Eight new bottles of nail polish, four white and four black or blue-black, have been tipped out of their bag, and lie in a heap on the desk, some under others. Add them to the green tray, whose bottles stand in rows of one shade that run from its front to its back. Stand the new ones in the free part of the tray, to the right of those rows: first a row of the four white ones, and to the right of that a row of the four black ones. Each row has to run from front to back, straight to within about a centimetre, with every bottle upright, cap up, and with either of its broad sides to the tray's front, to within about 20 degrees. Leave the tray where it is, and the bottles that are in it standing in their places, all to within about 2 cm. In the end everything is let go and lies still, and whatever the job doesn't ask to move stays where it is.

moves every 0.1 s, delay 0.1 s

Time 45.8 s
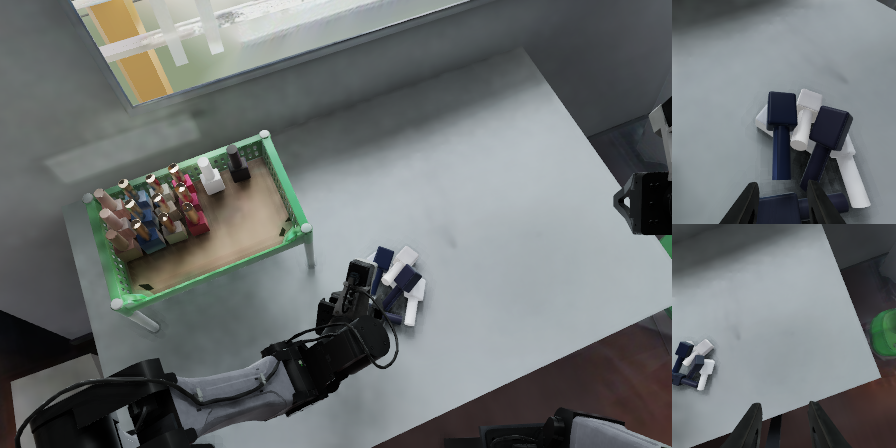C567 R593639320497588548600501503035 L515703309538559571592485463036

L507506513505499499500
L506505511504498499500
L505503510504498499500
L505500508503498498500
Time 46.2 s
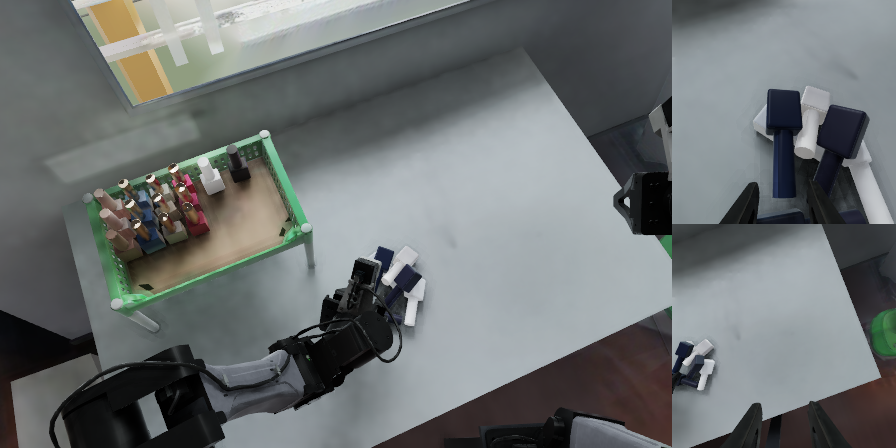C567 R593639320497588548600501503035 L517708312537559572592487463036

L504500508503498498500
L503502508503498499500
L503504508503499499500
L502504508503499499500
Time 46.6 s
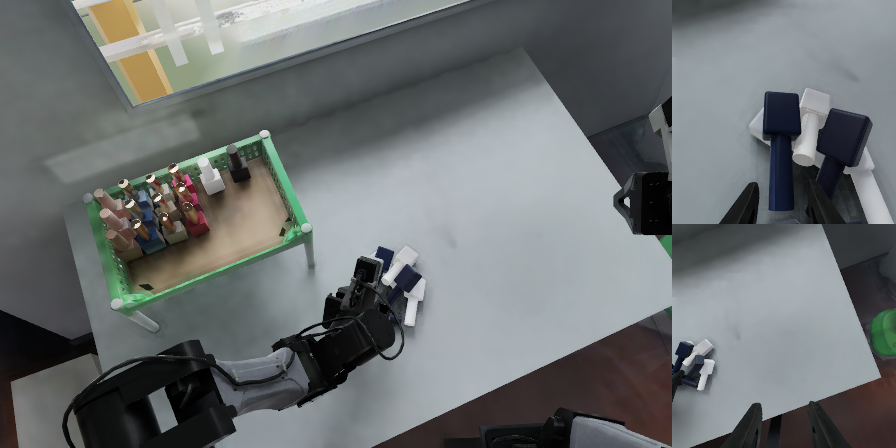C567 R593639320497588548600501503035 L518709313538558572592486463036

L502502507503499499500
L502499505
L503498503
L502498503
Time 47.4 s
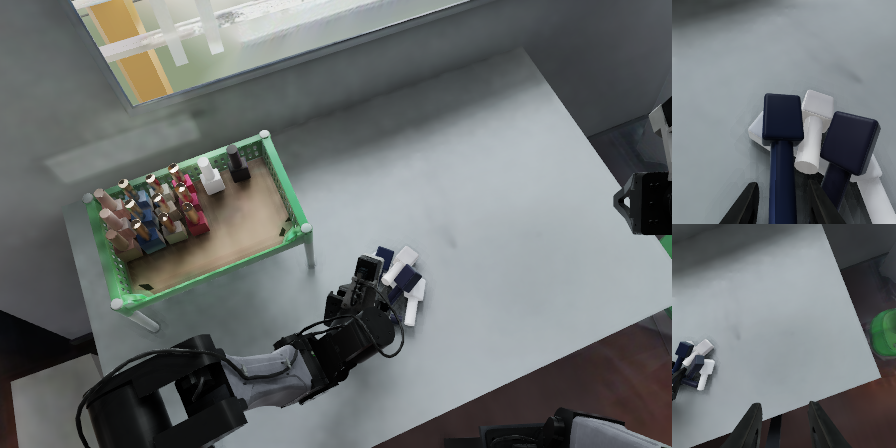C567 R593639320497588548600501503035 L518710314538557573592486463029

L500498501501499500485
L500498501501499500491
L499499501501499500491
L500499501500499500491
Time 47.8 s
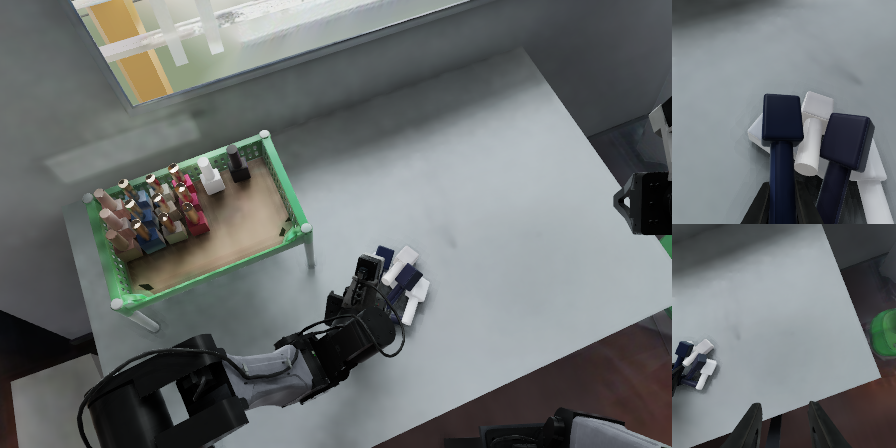C567 R593639320497588548600501503035 L518710314538557573592487463017

hold
hold
hold
L499502499
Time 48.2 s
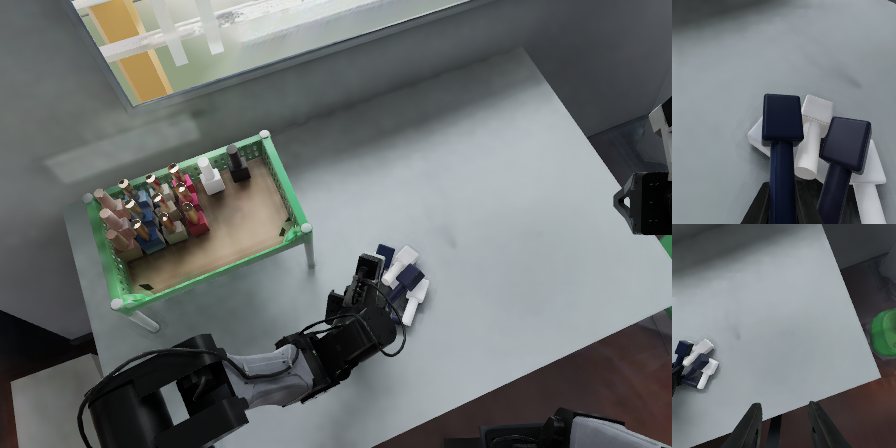C567 R593639320497588548600501503035 L519709315537556574592486464017

L499502499
L499502499
L499501499
L499502499
L499501499
L499501499
L499501499
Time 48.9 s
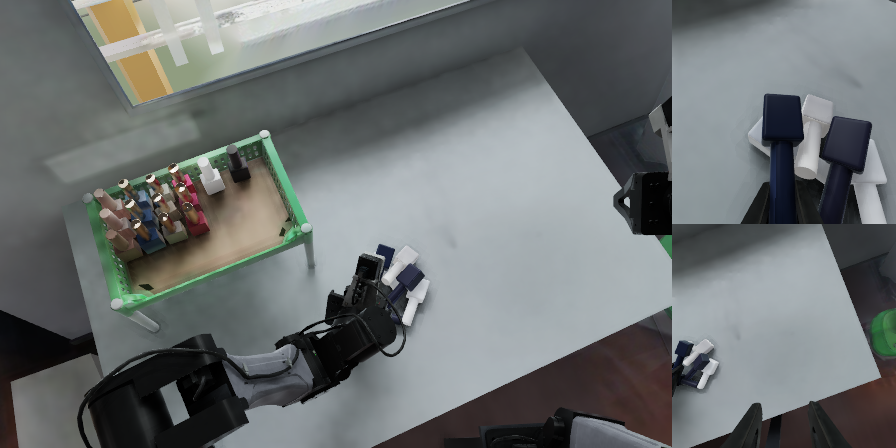C567 R593639320497588548600501503035 L519709315537556574592487464017

hold
hold
hold
L500481499
L500463499
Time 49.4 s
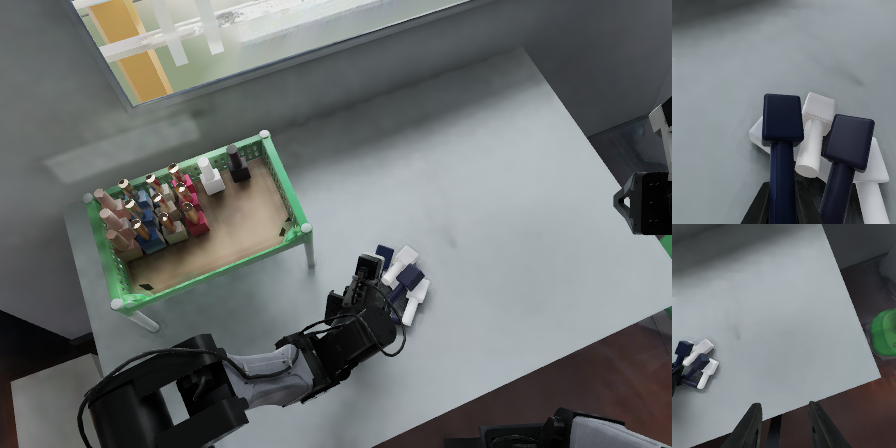C567 R593639320497588548600501503035 L518710315537557574592487464017

L499442501501503502490
L499426502501505504490
L495433504501510511490
L488449503499514519490
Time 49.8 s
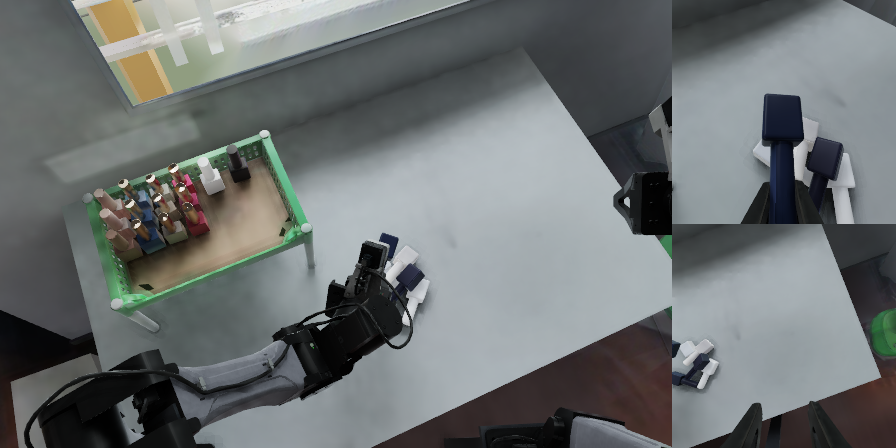C567 R593639320497588548600501503035 L519693316537556574592488463017

L482468501497518525490
L481476498496520528490
L482474496497522527490
L483470496498523525490
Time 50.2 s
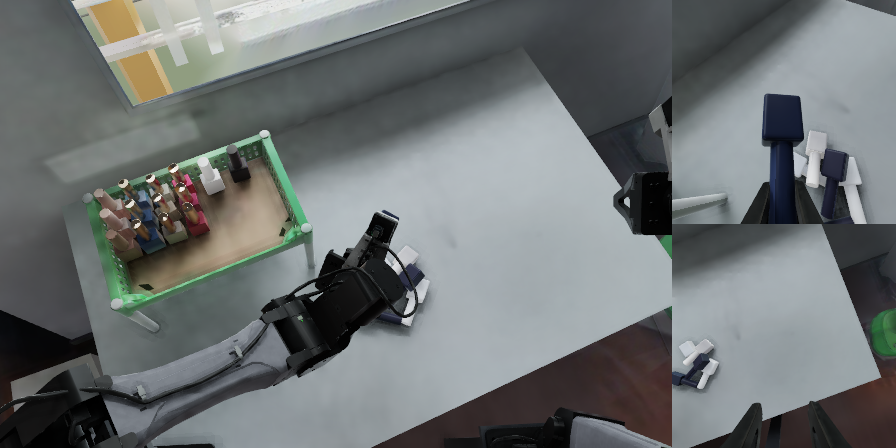C567 R593639320497588548600501503035 L515680320532564570587509452017

L482467497498523524490
L481467498498523524490
L480468498498523523490
L478470497498524523490
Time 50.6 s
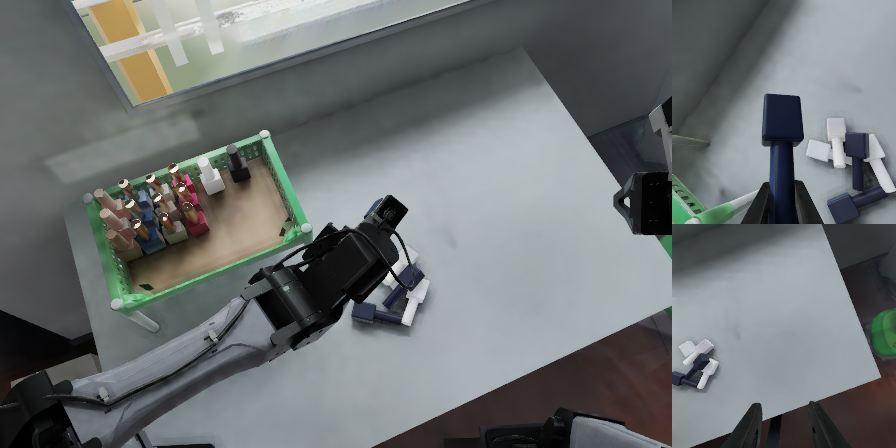C567 R593639320497588548600501503035 L510670323528571565574528438017

L476472496497524523490
L476473497497524523490
L476474497497524523490
L476479497496524524490
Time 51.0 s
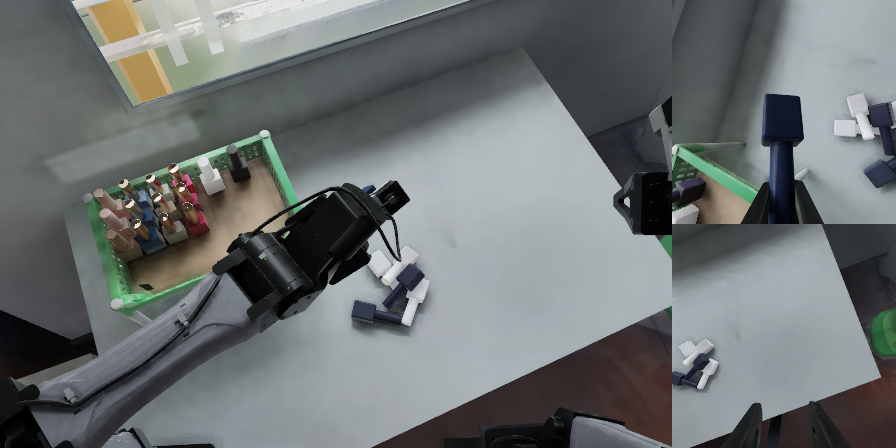C567 R593639320497588548600501503035 L503660325523576561555542428017

L475485498495524525490
L475490498494524526490
L474494499494523526490
L473493498494523525490
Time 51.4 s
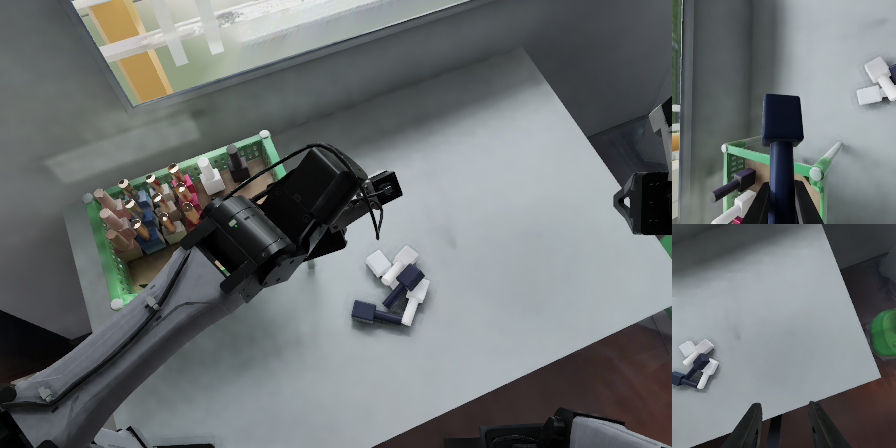C567 R593639320497588548600501503035 L497653328516579559534552421017

L473493499494523525490
L473492499494523525490
L473495500493523525490
L472497499493523525490
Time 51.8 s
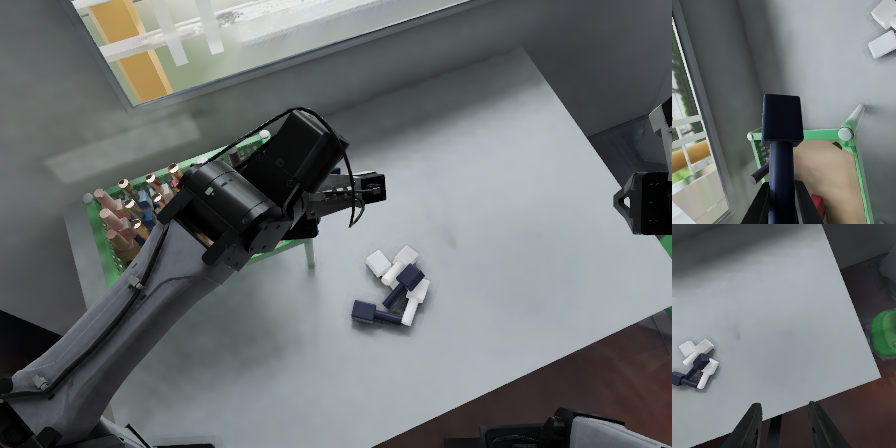C567 R593639320497588548600501503035 L489648331508582556508555417017

L471500500493522525490
L471501500493521526490
L471502502493521526490
L471503503493520527490
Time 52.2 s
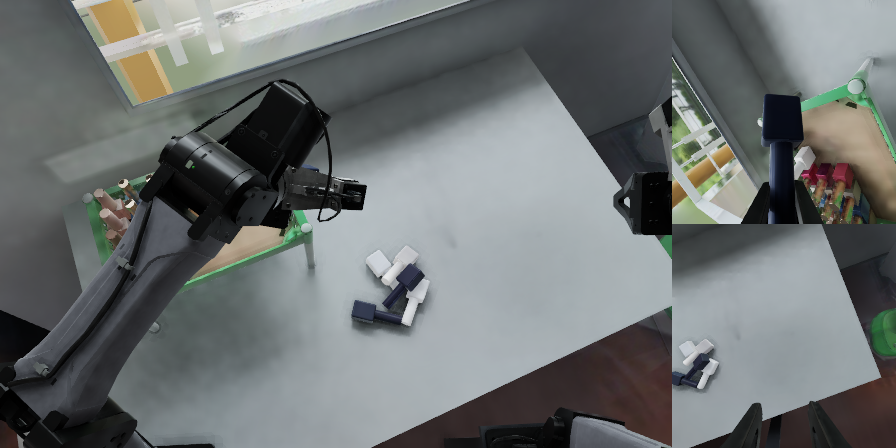C567 R593639320497588548600501503035 L482646333500585553481552417017

L471505504492520527490
L471506504492520527490
L473508505491519527490
L473509505491519527490
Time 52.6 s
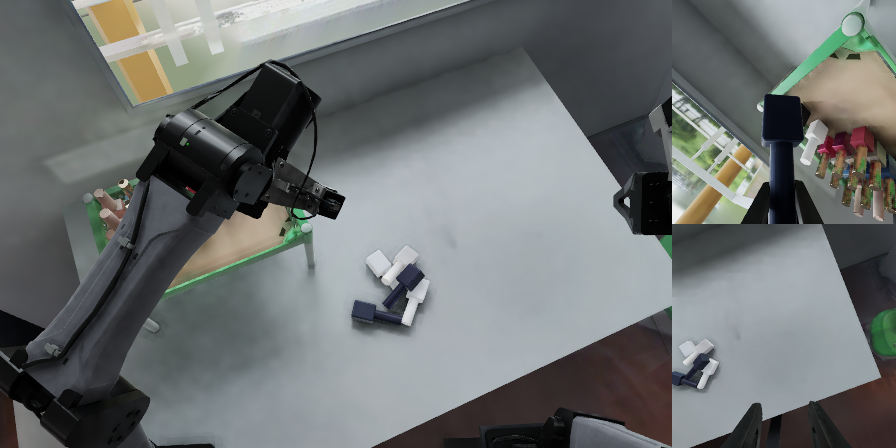C567 R593639320497588548600501503035 L475646336489585551456542421017

L476511507491518527490
L477514508490518527490
L481517510490517526490
L483520511490516526490
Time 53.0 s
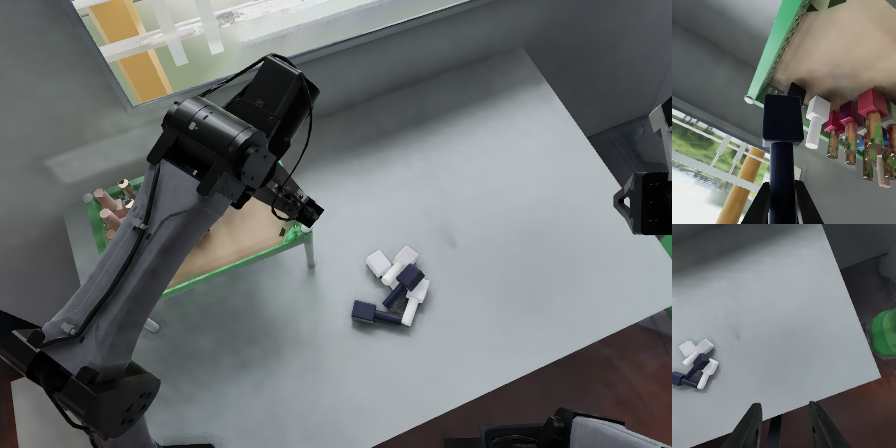C567 R593639320497588548600501503035 L469649340477583550436526427017

L487523512490515524490
L490525513490513522490
L491521509492509516490
L493521506494506511490
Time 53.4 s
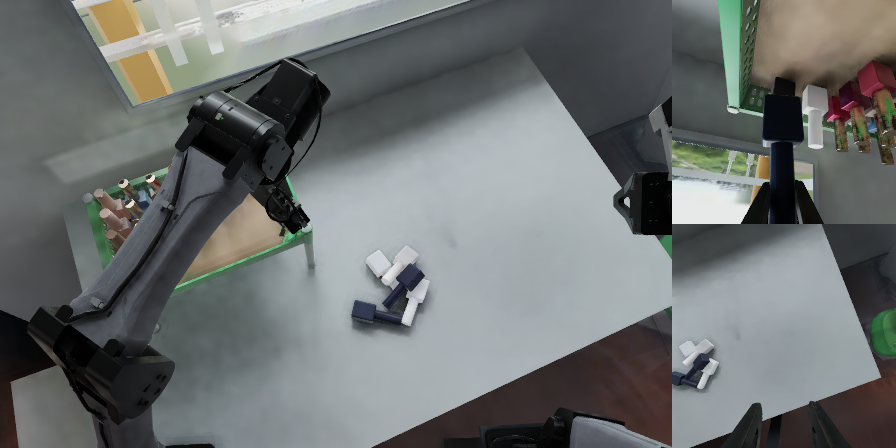C567 R593639320497588548600501503035 L467655344467581548424507435017

L494520503496504507490
L494522501496503506490
L494519500497503505490
L494511500498502504490
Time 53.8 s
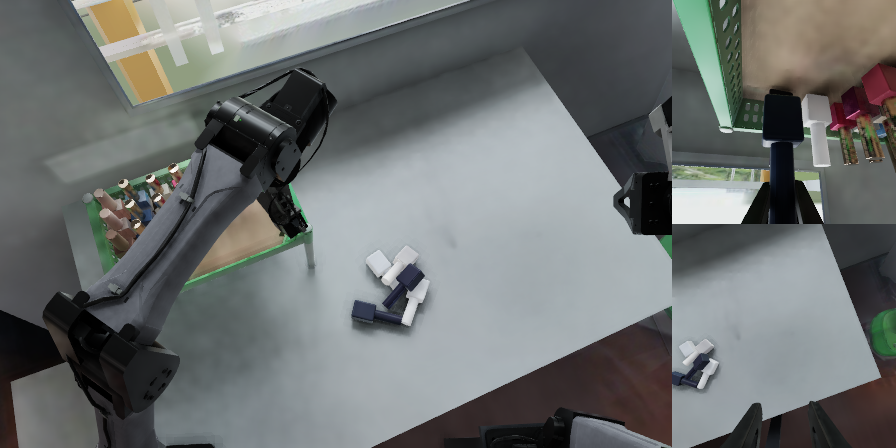C567 R593639320497588548600501503035 L467661345463580547422501437017

L494508499498502503490
L494506498
L494509496498502502490
L493509495498501502490
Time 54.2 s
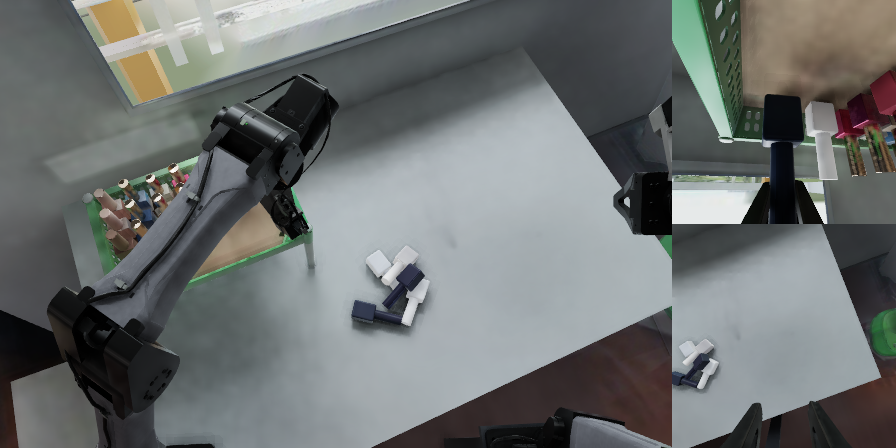C567 R593639320497588548600501503035 L467665346463580547422500438017

L493506495
L493500496
L493497495
L493495495
